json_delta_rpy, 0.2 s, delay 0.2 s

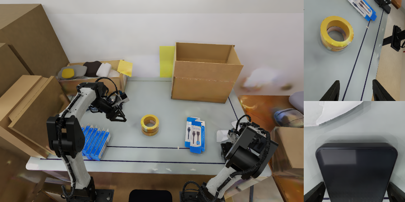R 223 -462 8, -1 1 -100, -5 -100 -1, 93. L 340 130 187, -9 -71 -70, -83 -33 44, 48. Camera -128 -42 850, 66 3 -75, 3 -100 -1

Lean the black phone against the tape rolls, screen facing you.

{"right": {"position": {"x": 1.0, "y": -0.2, "z": -1.1}, "rotation": {"roll": 0.0, "pitch": 0.0, "yaw": 0.5}, "grip": 0.57}, "left": {"position": {"x": -1.4, "y": 1.4, "z": 0.9}, "rotation": {"roll": -0.2, "pitch": 0.0, "yaw": 0.0}, "grip": 0.50}}
